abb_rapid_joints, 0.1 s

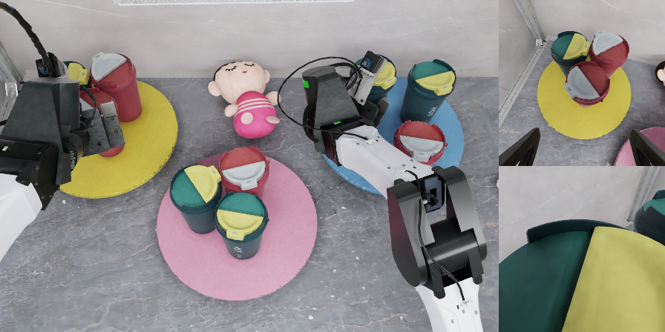R joints 21 142 109 -3 52 32, 616 -214 109, 74 -57 -36, -62 -78 -3, 75. L joints -9 90 77 -32 -18 -17, 445 289 236, 72 19 -67, 27 -96 1, 93. Camera -4 -6 866, 51 3 -86, 1 -100 -2
T_ROB_R: MoveAbsJ [20.6,141.6,109.3,-3.2,52.0,31.7], vmax, fine, tool0;
T_ROB_R: g_MoveTo 75.0;
T_ROB_L: MoveAbsJ [-9.1,89.8,77.2,-31.6,-18.1,-17.0], vmax, fine, tool0;
T_ROB_L: g_MoveTo 93.3;

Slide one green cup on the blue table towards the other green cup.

T_ROB_R: MoveAbsJ [19.5,139.5,105.9,-1.8,50.7,29.7], vmax, fine, tool0;
T_ROB_R: g_MoveTo 63.8;
T_ROB_L: g_MoveTo 93.4;
